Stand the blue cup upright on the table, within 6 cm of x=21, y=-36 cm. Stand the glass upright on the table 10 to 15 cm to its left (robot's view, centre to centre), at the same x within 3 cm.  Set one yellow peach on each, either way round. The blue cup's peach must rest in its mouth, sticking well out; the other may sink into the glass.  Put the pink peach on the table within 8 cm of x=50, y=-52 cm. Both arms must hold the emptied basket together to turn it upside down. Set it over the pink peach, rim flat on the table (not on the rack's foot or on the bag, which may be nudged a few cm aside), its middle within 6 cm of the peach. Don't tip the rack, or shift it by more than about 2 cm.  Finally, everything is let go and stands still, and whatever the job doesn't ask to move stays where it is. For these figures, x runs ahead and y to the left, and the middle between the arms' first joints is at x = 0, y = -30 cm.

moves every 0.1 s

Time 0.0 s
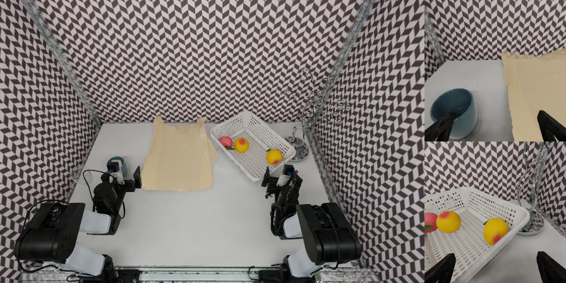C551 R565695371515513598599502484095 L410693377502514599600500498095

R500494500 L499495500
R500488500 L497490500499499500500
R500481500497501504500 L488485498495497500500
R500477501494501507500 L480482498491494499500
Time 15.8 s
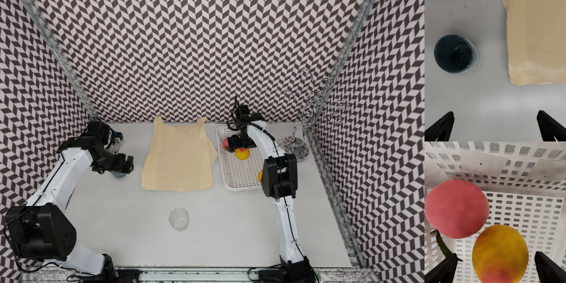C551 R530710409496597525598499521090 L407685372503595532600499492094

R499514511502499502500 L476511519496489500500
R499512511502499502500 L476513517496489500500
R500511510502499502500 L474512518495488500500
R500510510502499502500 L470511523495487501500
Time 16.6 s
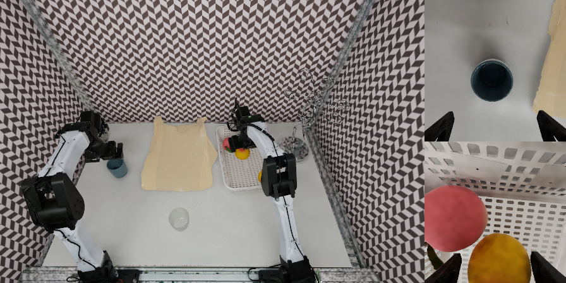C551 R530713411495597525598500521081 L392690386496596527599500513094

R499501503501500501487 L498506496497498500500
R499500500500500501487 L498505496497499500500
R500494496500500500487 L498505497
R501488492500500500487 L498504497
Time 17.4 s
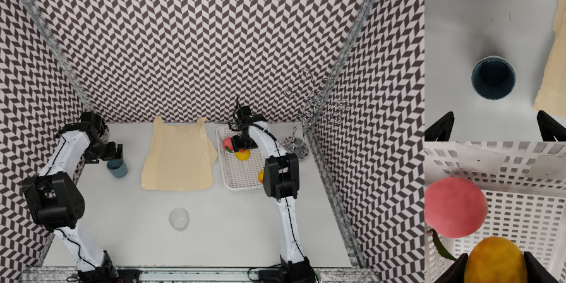C551 R531709408494597525598501522064 L392691385496597524599500515094

R505437480502500500494
R506435480502500500504
R502432478502499500500
R499431474502497500500
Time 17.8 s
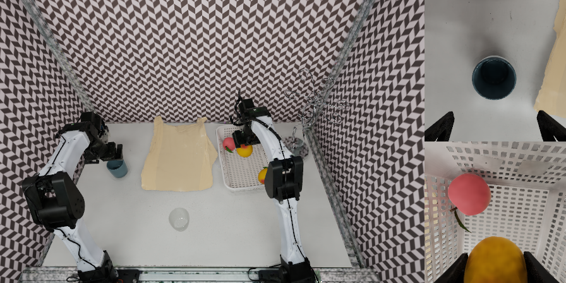C551 R532697405494597525598501522064 L392692385496597524599500515094

R497436472502496500500
R488448464501492500500
R480458458501489499500
R471465455501486499500
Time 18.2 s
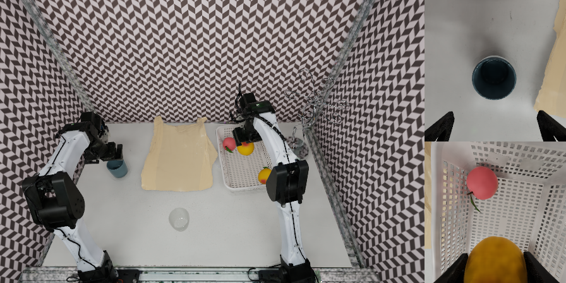C551 R529686397493597524596500528064 L392692385496597524599500515094

R466470455502484500500
R467475459503484500500
R470478461503484500500
R478478474504488501500
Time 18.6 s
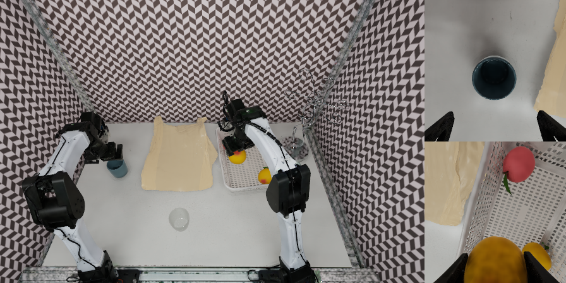C551 R520684386490597521591500542064 L392692385496597524599500515094

R477479474505488501500
R475482471505487501500
R472483463504485501500
R476481471505488502500
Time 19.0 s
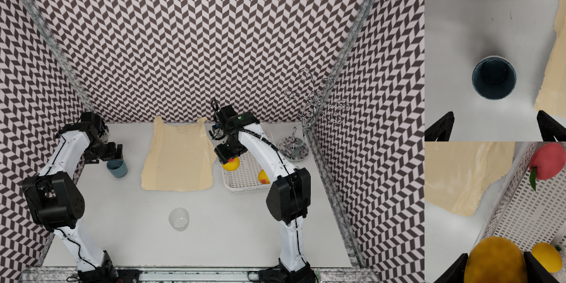C551 R511684376488597519583500556064 L392692385496597524599500515094

R475480472505488502500
R475482471505487502500
R473485466504485501500
R478485471504488501500
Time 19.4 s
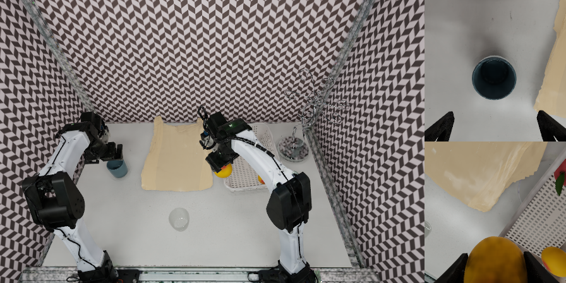C551 R502683368485597517575499567064 L392692385496597524599500515094

R477486471504488502500
R477489471504488502500
R474492466504486502500
R480489473504489502500
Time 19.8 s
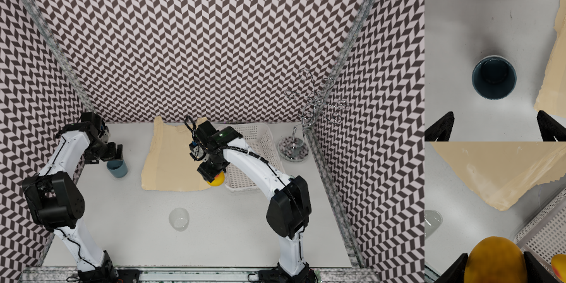C551 R496685361484597516567499575064 L392692385496597524599500515094

R480490475504489503500
R483489479504491503500
R485491479504492502500
R486490480504492502500
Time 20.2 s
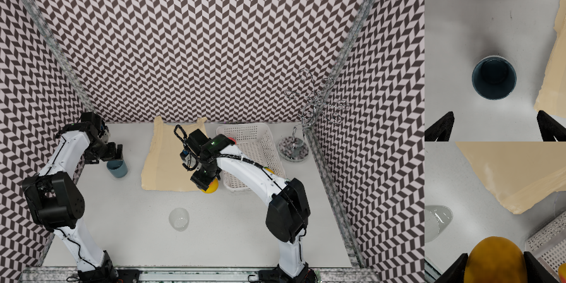C551 R488687354482597514557499582064 L392692385496597524599500515094

R487489481504493503500
R492488486504495503500
R494486489503496503500
R495486490503496503500
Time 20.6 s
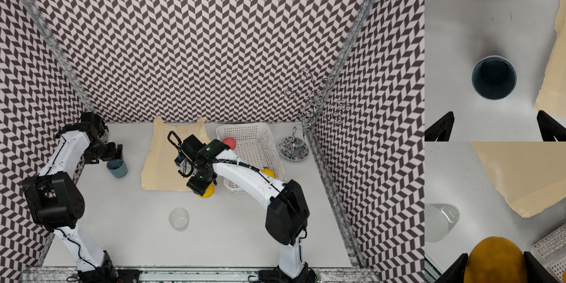C551 R485688351481597513553499585064 L392692385496597524599500515094

R494486489503496502500
R494487488503496502500
R494488487503496502500
R496489489503497502500
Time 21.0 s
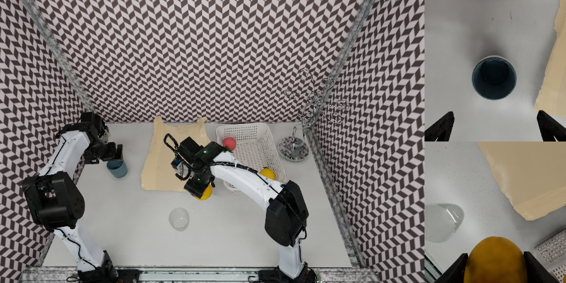C551 R483689348481597513550498587064 L392692385496597524599500515094

R499488492502498502500
R500486494503499502500
R501485496503499502500
R501485496503499502500
R501485495503499502500
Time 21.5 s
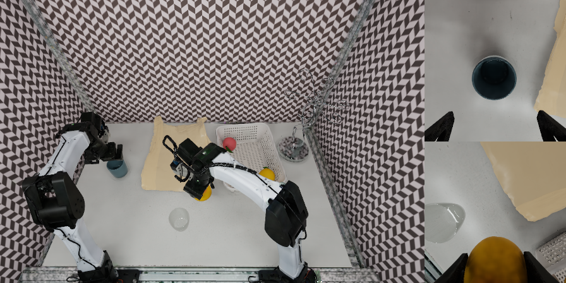C551 R482689348481597513549498587064 L392692385496597524599500515094

R501485495503499502500
R501486496502499502500
R502491497
R503497498
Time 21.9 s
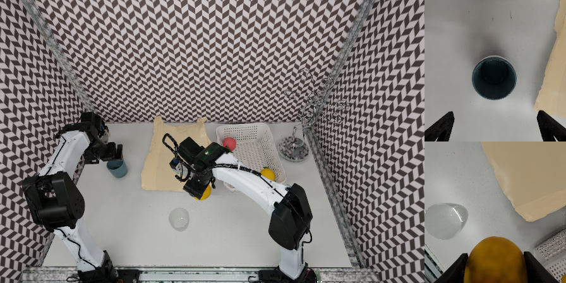C551 R482685347478596515548497588064 L392692385496597524599500515094

R502502499
R502502499
R501502500
hold
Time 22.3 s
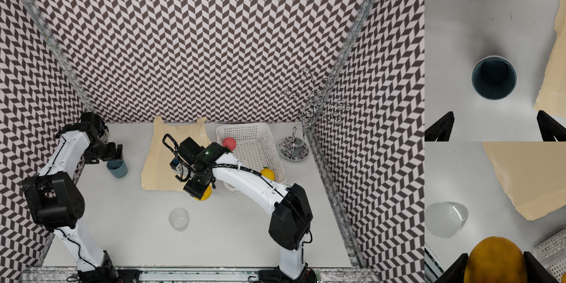C551 R483685347478596515548498588064 L392692385496597524599500515094

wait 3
R494503496 L499505502
R488505491 L498510505
R478509482 L497520508
R470513476 L496528511500499500500
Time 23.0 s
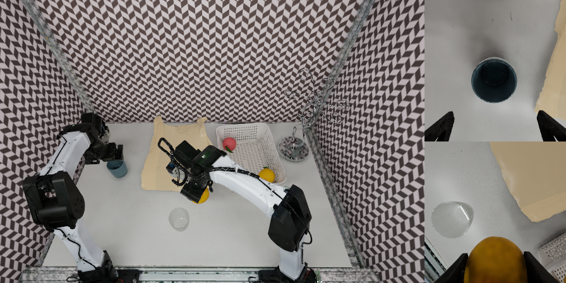C551 R479685342478596514545497589064 L391694386496597525599500515094

R469515477 L495533512
R468520478500504500500 L495537513
R468523480500505499500 L494537514
R468523481500506499500 L495535514501499499500
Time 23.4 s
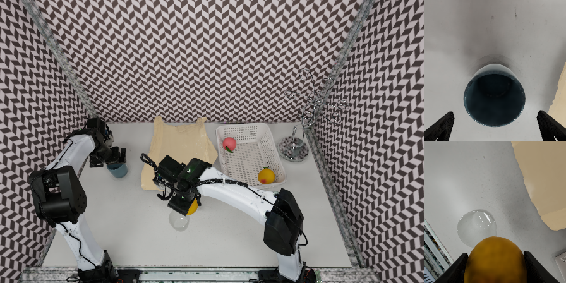C551 R469689333478597513544498590064 L391704388496597524599500515094

R471528483500505499500 L495533513
R473530487500506500500 L496532512
R481530496501505501500 L497525510
R489532501501505501500 L498519508
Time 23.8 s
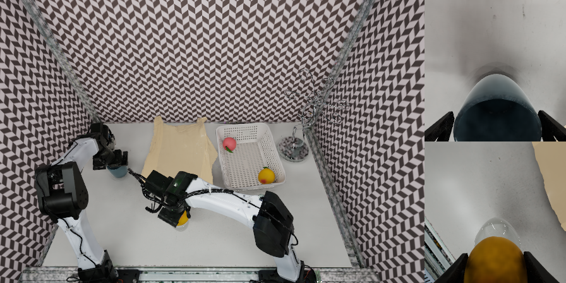C551 R462695327478597513545498589064 L390711391496597525599500516094

R495528504501504500500 L498512506
R495521506501504501500 L499508504
R494514506501503501500 L499508502499500500494
R496513504500503500500 L499509500499500500494
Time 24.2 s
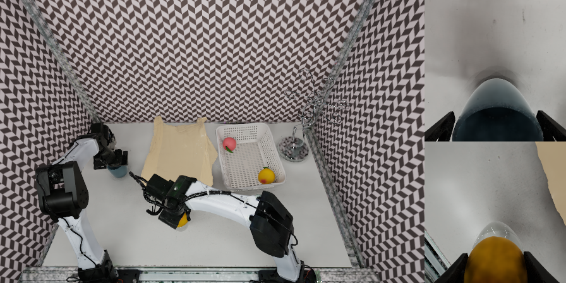C551 R462699328477596514546498589064 L390712392495596526599500516090

R498512503500503499532 L499508500498500500487
R498512503500503499532 L499508500498499500487
R499512503500503499520 L499505500498499500487
R499512503 L499501500500500500487
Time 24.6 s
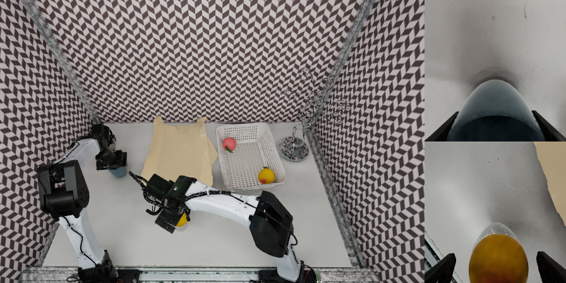C551 R461700328477596515547498588095 L390714392496597525599500516078

R500504502 L500498500500500500494
R501494501 L500495500500500500494
R503475499 L500492500500500500494
R505459498 L499489500500500500504
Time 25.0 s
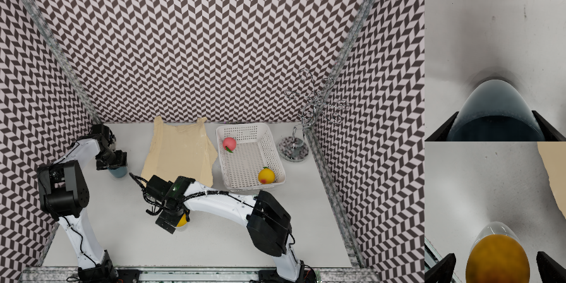C551 R462701328479597514548497588095 L390713392496597525599500516078

R504458498 L500488500
R511452499500504500500 L500477501
R520450501500507498500 L499467502
R530445508500514498500 L501458504
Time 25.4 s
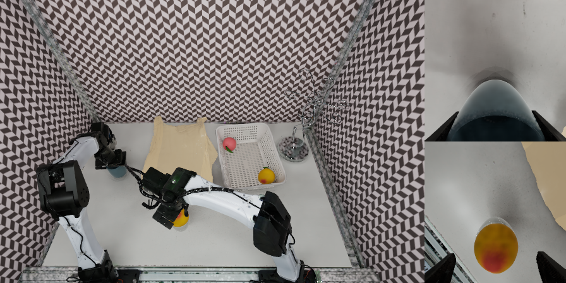C551 R462688329480597515551497586095 L390710391496597522599500516078

R538447513501519497500 L504454503503501500500
R548456518500524495500 L510454499502503500500
R551460520501526495500 L516454496502504500500
R539469512501519497500 L513461495503504500500
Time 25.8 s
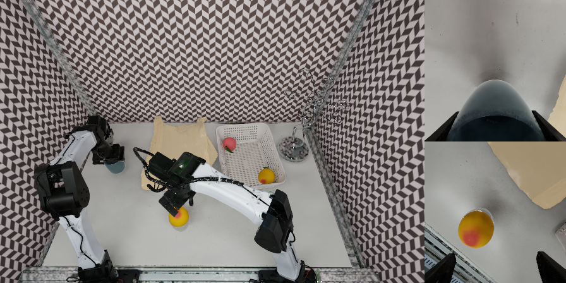C551 R471680334487597518566495575095 L390704392497598521599500515078

R538475511502519498500 L525465493504508501500
R539478512503520498500 L535465492505511501500
R532480510503516499500 L531466494506510501500
R536482513503518499500 L535467491506512500500
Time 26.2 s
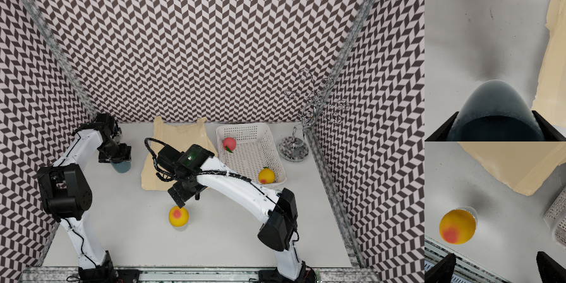C551 R480677339495598521580492560095 L400700390498598521600500506078

R538485513503519498500 L536471489505512500500
R534487511503517498500 L531474489505511500500
R535486512503518498500 L536474489505512500500
R536486513503519498500 L540473489505513500500
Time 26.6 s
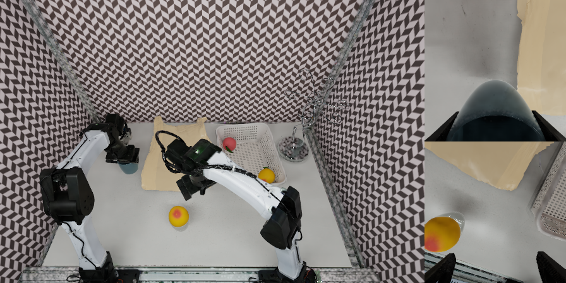C551 R488677344501597522589489545095 L410698387500598520600501496078

R534486510503517498500 L535474489505512499500
R537486511503518498500 L537473487506513499500
R538486511504519497500 L538474485505513499500
R534486510503517498500 L534474486505512499500
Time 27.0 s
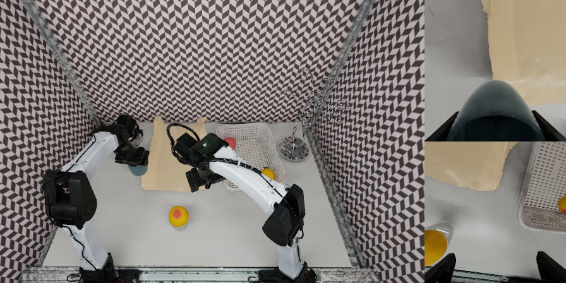C551 R495677348507597523594486531095 L419697384502598520599501485078

R536488511504518497500 L538474485506512499500
R537490511504519497500 L538475481505512498500
R535491510504517497500 L534475481505511498500
R537495510504518496500 L536474480506511498500
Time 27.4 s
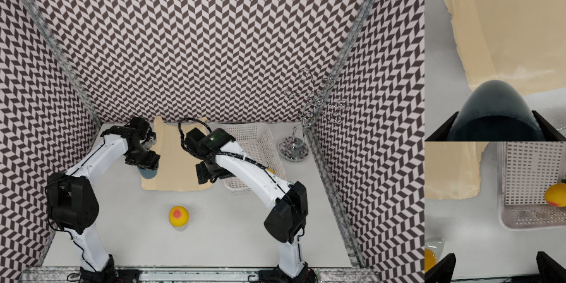C551 R503677353513596523598483513095 L431695379505598519596500473078

R538497511504518496500 L537475478506511498500
R535498510504517496500 L534476479505511498500
R535498513506518497500 L536476479505511498500
R534499515507518497500 L535476479505510498500
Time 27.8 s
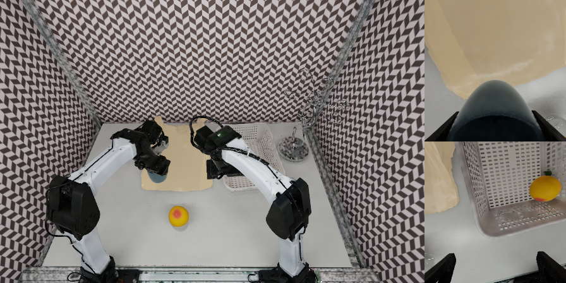C551 R514681358523595520597478493095 L444694373508598519592500460078

R532500514506517497500 L533477479505509498500
R532500515507517497500 L535476477505510498500
R532502516507518496500 L535476476504510498500
R531503515506517496500 L532477477504509497500
